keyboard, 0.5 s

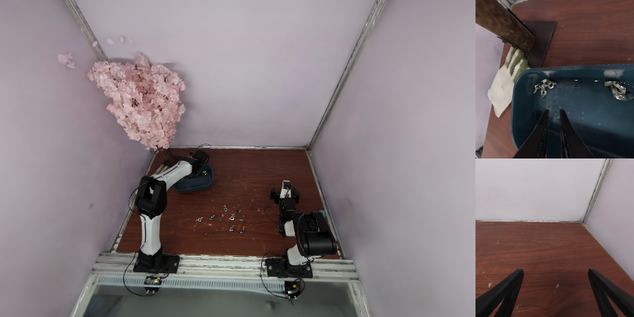R 245 820 456, 16 22 96, 99 -7 -15, 93. L -306 844 571, -45 81 38, 89 39 22, 17. Camera 930, -1 77 63, 100 1 0

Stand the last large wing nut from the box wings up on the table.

R> x1 L> a6 f17 w7 x1
